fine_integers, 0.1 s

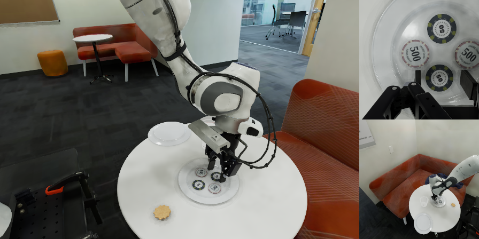R 585 -29 20, -22 0 -97, 0 100 0, 58. Camera 279 -407 509, 38 77 -51, 88 -46 -5
58497,-2902,1966,37,-29175,-21,5779

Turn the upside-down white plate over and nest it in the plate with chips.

56676,-324,4820,611,-29459,1189,5569
